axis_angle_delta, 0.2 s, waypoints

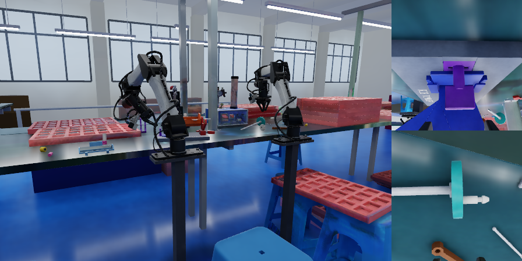R 430 -487 121, 4 -14 -99, 28 -95 15, 27. L 367 294 86, -11 -60 -79, 98 -21 2, 40. Camera -882 649 288, 89 -42 -18, -43 -90 0

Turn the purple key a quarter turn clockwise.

right position: 0.0 0.0 0.0; gripper: 2.7
left position: 0.0 0.7 1.2; rotation: 0.35 -0.64 -0.68 14.0; gripper: 4.1
